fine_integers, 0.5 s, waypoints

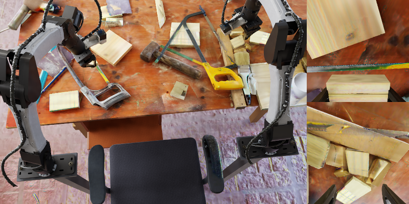R 453 -385 90, -2 0 -100, 94 34 -2, 65. L 403 236 65, 10 -23 -97, -89 -45 1, 73. Camera -223 21 983, 41 -2 -91, -9 -100 -2
45257,-38450,9013,-18013,-25580,198,6469,40323,23614,6539,25395,-15611,3144,7260

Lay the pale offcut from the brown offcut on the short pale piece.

45871,-38315,5357,-17687,-26140,-131,6362,39693,25831,3843,25339,-15703,3524,3106
